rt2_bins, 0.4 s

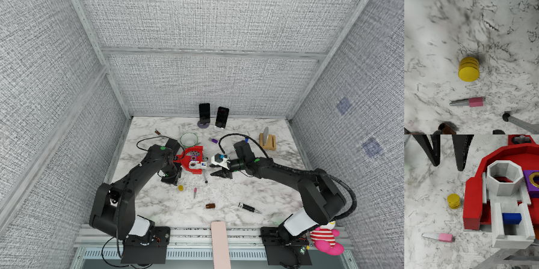R 264 13 132, 1 88 -48, 100 -1 1, 38. L 221 183 106, -4 -22 -97, 96 -27 2, 37. Camera -100 82 882, 62 -2 -79, 0 -100 2

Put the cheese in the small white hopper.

0 128 128 128 128 128 128 155 127 127 121 128 129 129 160
